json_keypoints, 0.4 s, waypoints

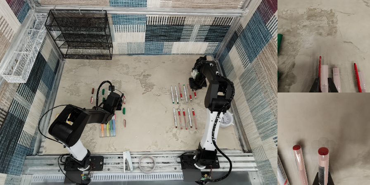R 446 -353 18, 0 1 -100, -2 -100 -1, 7. L 365 164 29, 75 -5 -67, -4 -100 3, 13. Camera -142 30 980, 51 -2 -86, -2 -100 1
{"right": {"points": [446.2, -353.8, 137.9, 446.1, -339.1, 18.0, 445.6, -366.3, 17.7]}, "left": {"points": [275.1, 169.5, 108.8, 364.0, 147.6, 29.4, 365.2, 180.1, 28.5]}}

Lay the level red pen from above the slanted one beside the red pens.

{"right": {"points": [441.5, -356.6, 135.7, 438.5, -346.6, 15.8, 438.3, -366.6, 15.8]}, "left": {"points": [270.1, 175.1, 97.8, 356.7, 164.5, 14.9, 357.0, 184.5, 15.1]}}
